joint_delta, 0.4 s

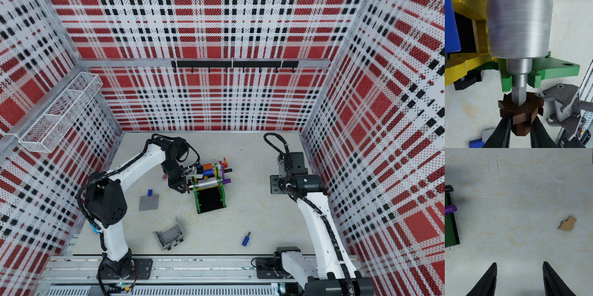R joints 2 61 63 -62 1 1, 256 -298 202, 50 1 -87, 1 -100 0, 50. L joints -28 110 96 -81 17 47, 279 98 126, -21 -22 -95, -94 -23 26, 20. Camera -124 -71 879, 65 0 -76, 0 -100 0

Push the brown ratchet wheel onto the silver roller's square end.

R500500500500500500501 L513483486504501516480
